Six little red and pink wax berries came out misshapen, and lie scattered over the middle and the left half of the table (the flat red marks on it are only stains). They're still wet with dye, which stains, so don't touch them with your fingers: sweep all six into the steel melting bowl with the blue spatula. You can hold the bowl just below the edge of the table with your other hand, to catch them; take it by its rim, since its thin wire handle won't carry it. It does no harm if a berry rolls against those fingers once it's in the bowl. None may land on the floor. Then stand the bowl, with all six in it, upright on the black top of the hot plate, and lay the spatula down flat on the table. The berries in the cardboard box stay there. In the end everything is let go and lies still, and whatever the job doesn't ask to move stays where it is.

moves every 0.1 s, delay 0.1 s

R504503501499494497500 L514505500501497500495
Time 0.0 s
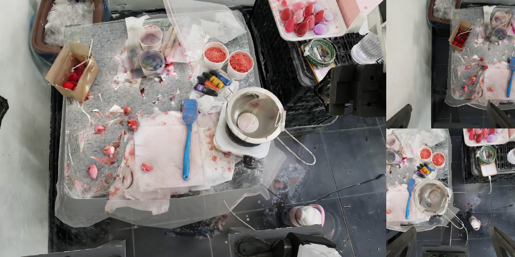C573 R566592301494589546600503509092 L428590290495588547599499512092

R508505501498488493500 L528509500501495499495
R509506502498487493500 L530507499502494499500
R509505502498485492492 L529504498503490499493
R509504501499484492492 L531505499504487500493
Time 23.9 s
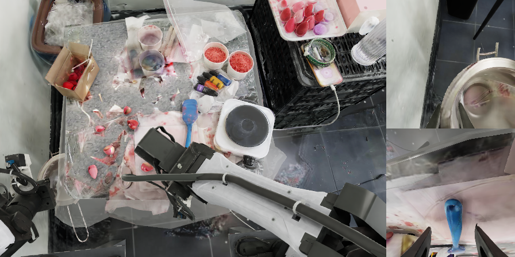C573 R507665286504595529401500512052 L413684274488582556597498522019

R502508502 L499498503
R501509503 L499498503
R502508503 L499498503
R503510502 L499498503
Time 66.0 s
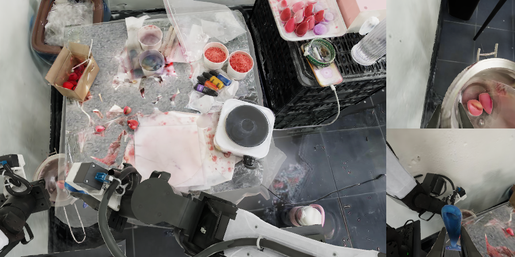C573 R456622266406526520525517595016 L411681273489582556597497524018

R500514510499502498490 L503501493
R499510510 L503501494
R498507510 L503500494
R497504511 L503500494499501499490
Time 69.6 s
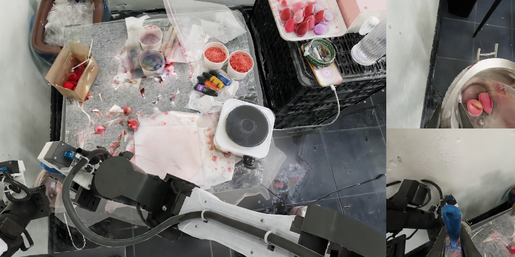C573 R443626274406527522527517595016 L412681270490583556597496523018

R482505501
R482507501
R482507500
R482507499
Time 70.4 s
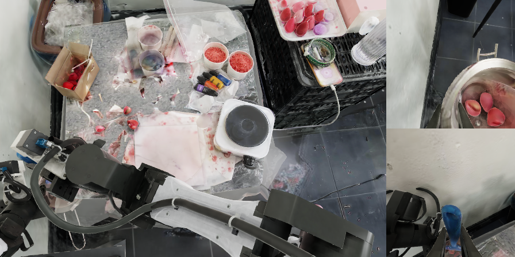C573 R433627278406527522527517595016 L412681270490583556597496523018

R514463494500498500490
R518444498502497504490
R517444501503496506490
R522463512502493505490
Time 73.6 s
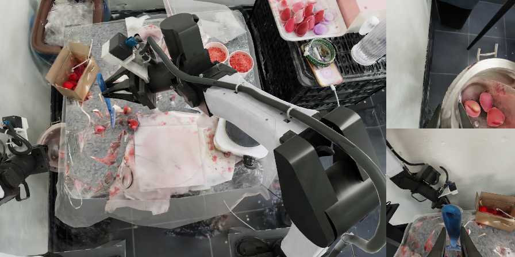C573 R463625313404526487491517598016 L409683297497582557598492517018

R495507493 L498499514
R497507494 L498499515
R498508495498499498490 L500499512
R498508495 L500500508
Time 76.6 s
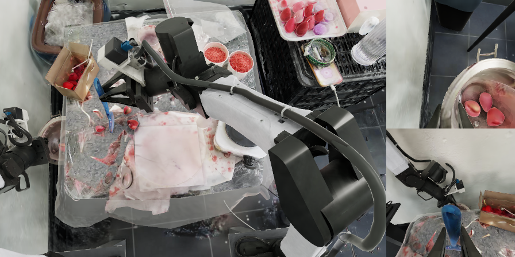C573 R461627311405527485490518598016 L408683301497583556598492517018

R480503497
R479497501
R477496502
R476496501
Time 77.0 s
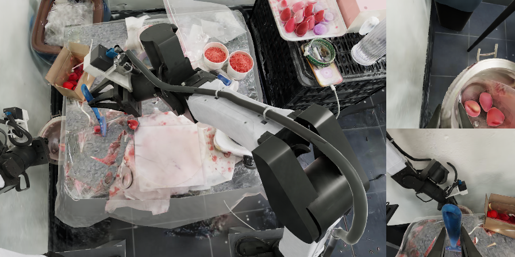C573 R454629309405528484489518598016 L408683301497583556598492517018

R476496501
R476496501
R476496501
R476496501
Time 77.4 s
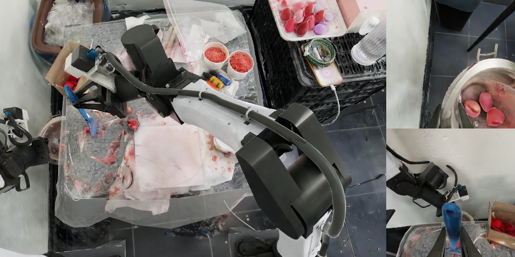C573 R446629309405528484489518598016 L408683301497583556598492517018

R475496501
R475496501
R475496501
R475496501
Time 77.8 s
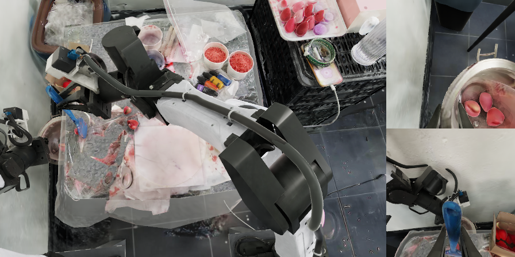C573 R439629308405528484489518598016 L408683301497583556598492517018

R475496501
R475496501
R475496501
R483496502
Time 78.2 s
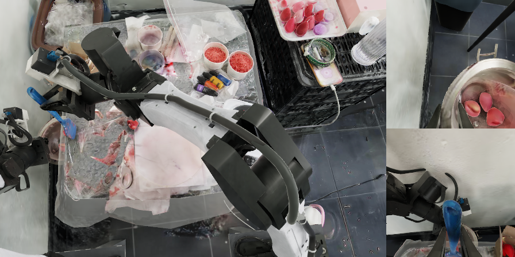C573 R430629307405528484489517598016 L408683301497583556598492517018

R491496503
R501482504
R507468504
R516457504
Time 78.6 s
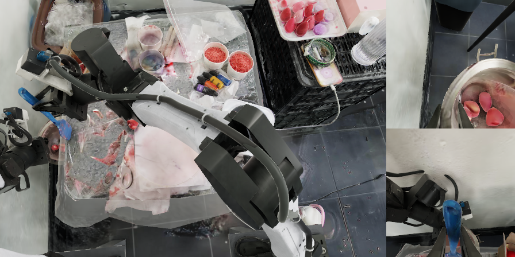C573 R429629307406529484489519598016 L408683301497583556598492517018

R524445505501502503490
R527437505503501506490
R537445507504501507490
R546461505503500506490
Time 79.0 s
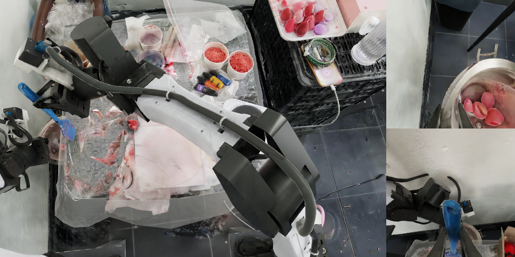C573 R433621307406531484491522597016 L408683301497583556598492517018

R551477502502499504490
R538483501502499503490
R538483499503498504490
R541481497503498504490
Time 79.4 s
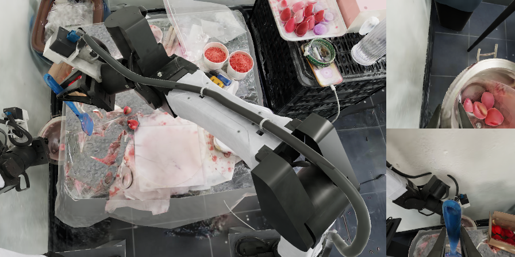C573 R446619308406531486492522597016 L408683301497583556598492517018

R549480498503498505490
R538478499504499505490
R538479498504498505490
R541483495503498504490
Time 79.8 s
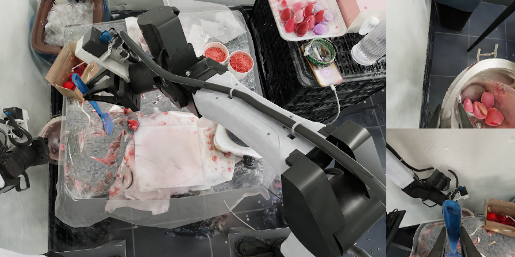C573 R457618308406530486493522597016 L408683301497583556598492517018

R549485497503498504490
R538482498504498505490
R536481497506498506490
R540483494505497505490
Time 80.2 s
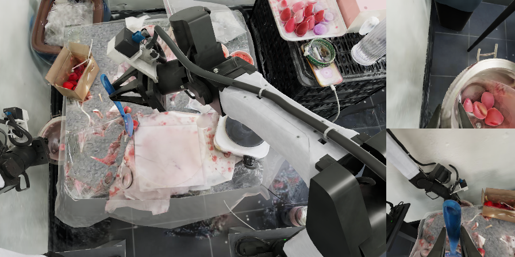C573 R470618308406530486493523597016 L408683301497583556598492517018

R548485495504498505490
R536483498506498506490
R532490500507497506490
R532499502506497505490
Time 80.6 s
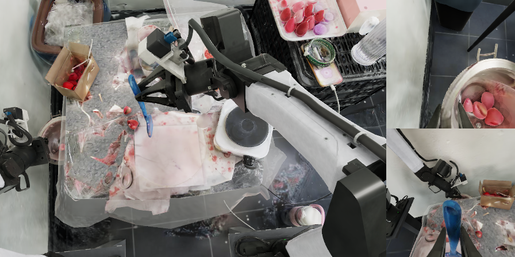C573 R481619308406530486493525597016 L408683301497583556598492517018

R534503506506498506490
R519506511507498506490
R505510512505497506490
R497511512503498504490
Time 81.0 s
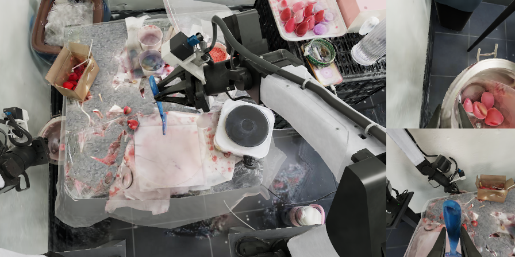C573 R489623311406529486492521597016 L408683301497583556598492517018

R496506512502499504490
R494499508502499504490
R494495506501499504490
R493494504500499503490
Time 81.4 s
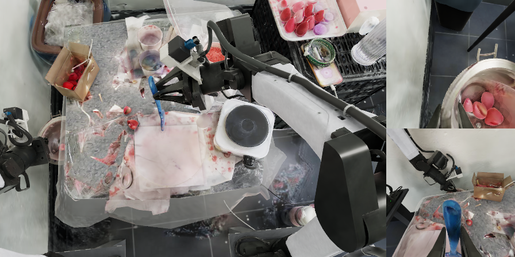C573 R488627314405529486491519598016 L408683301497583556598492517018

R491494502
R490495502
R490495502
R493495502
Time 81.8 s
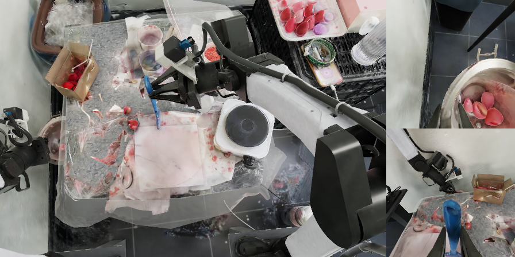C573 R485628314405528486490517598016 L408683301497583556598492517018

R496495502
R498495502
R499495503
R499495503
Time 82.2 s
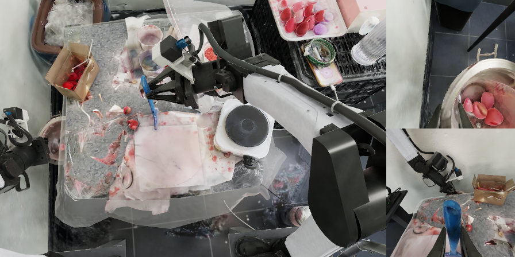C573 R484628314405527485490519598016 L408683301497583556598492517018

R499495502
R499495502
R499494502
R499494502
R499494502
R499494502
R499494502
R499495502
R499495502
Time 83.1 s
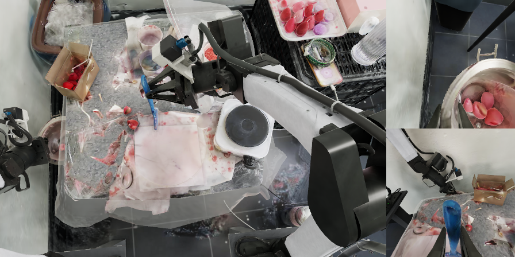C573 R484628314405527485490519598016 L408683301497583556598492517018

R499495502
R499495501
R499495501
R499496501
R499496501
R499496501
R499496501
R499496501
R499496501
R500497500
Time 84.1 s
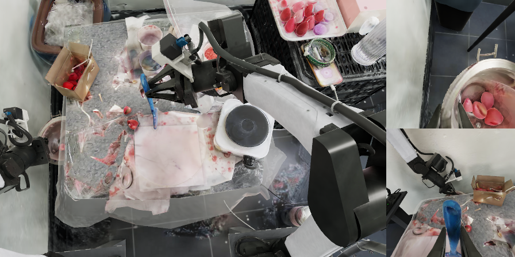C573 R484627315405527486491519598016 L408683301497583556598492517018

R500498500
R500498500
R494497500499498505490
R487495500499495509490
R484500495495494509490
R483505490491494508490
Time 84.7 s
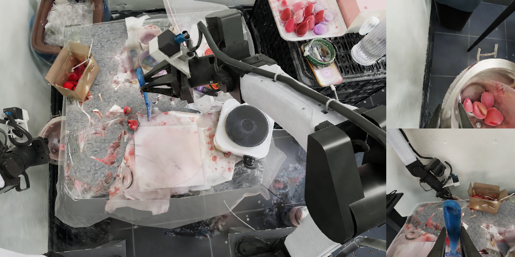C573 R481625317403522486488511599016 L408683301497583556598492517018

R481507488490495504490
R480511486487497500490
R479511488489498498490
R478511491491500498490
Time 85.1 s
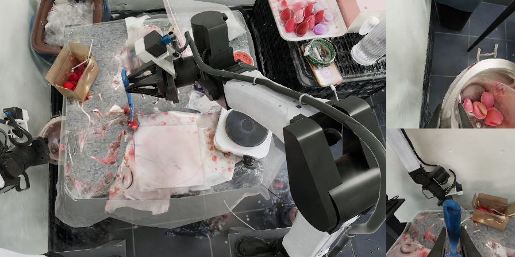C573 R472625315403514479481512597016 L408683301497583556598492517018

R478510495493501497490
R477509498493502497490
R476506500495503497490
R475502502497503498490
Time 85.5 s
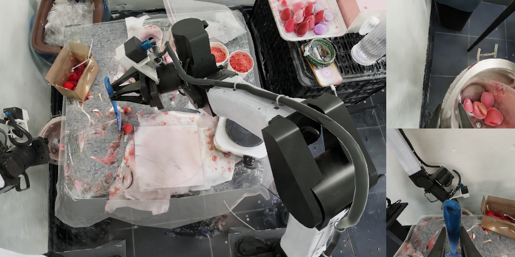C573 R464627312404514477479517596016 L408683301497583556598492517018

R475501502498503498490
R475502503499503498490
R475502503499504499490
R475502503499504499490
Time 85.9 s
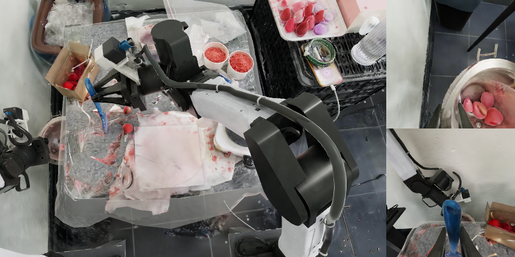C573 R456627311404514477479518596016 L408683301497583556598492517018

R475503503498504498490
R475502504499503498490
R476501504499503499490
R478502504499503499490
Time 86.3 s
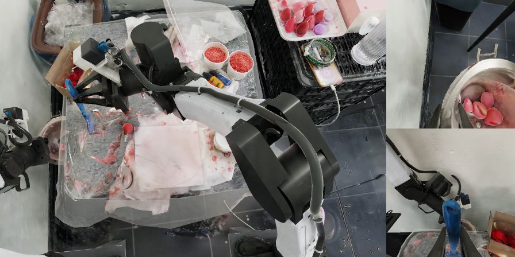C573 R447627311404515477479518596016 L408683301497583556598492517018

R479503503499504498490
R478502503499504499490
R478501503500503499490
R478502504499503499490
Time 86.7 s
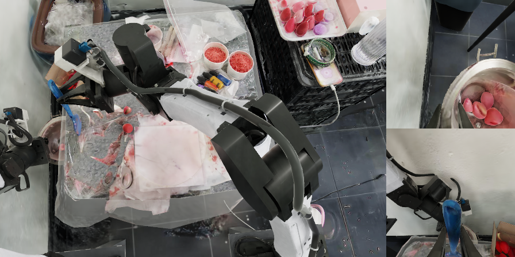C573 R440626310404515477480518596016 L408683301497583556598492517018

R479503504499503499490
R479503503499504498490
R478503503499503498490
R478502503499503499490
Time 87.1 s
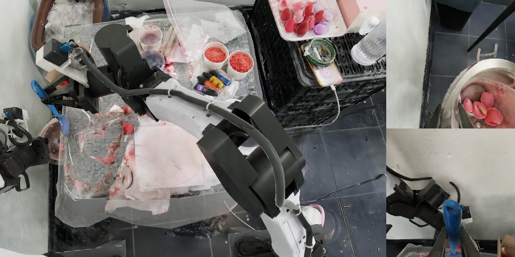C573 R432626309404515477480518596016 L408683301497583556598492517018

R486503504500503499490
R494505505499504498490
R503491506499503498490
R508477507499503499490
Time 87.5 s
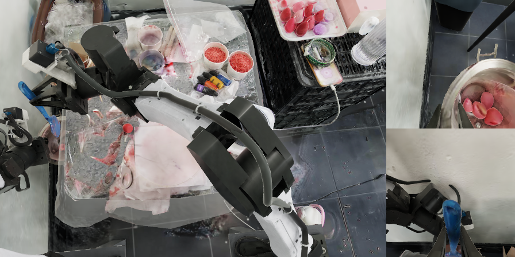C573 R428627308404515477480519596016 L408683301497583556598492517018

R517463508
R525449509503502502490
R529441509505502504490
R539449512506501506490
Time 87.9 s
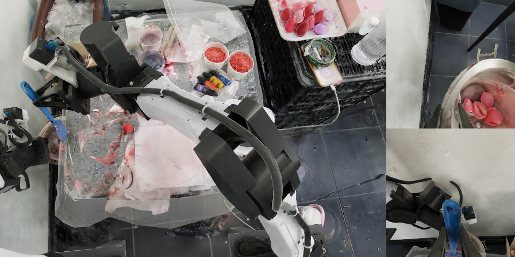C573 R431624308405519477482525595016 L408683301497583556598492517018

R546467511506500505490
R551486508503499502490
R552494507502498501490
R552492506503498502490
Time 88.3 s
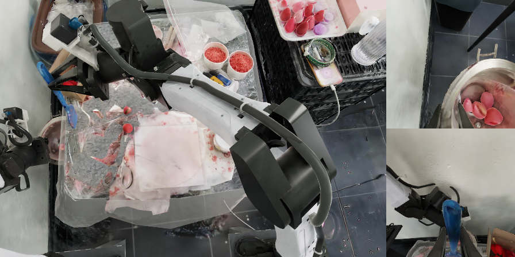C573 R445617313404517478483523596016 L408683301497583556598492517018

R552488504504497503490
R552486503505497503490
R552486502505496503490
R551487502506496504490
